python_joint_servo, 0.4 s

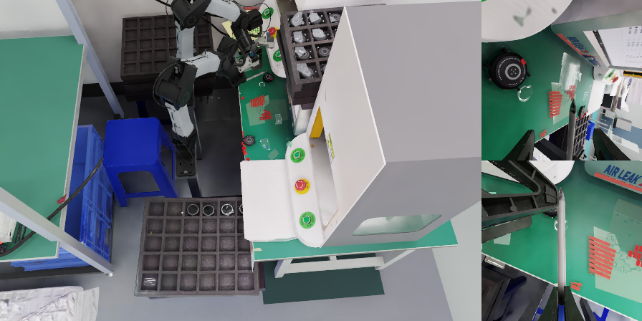R joints 56 89 54 -27 17 28, 247 112 89, 50 21 -84, 39 -92 0, 7. L joints 29 98 55 -47 56 4, 310 171 93, 40 -72 -57, 21 -53 82, 58. Camera 152 -873 1353, 4 44 -90, 100 -8 0
right.servo_j([0.970, 1.555, 0.950, -0.469, 0.292, 0.494])
right.gripper.move(0.007)
left.servo_j([0.505, 1.704, 0.965, -0.826, 0.970, 0.070])
left.gripper.move(0.058)

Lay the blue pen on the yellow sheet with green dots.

right.servo_j([0.979, 1.507, 0.908, -0.462, 0.255, 0.448])
right.gripper.move(0.000)
left.servo_j([0.456, 1.681, 0.914, -0.739, 0.995, -0.022])
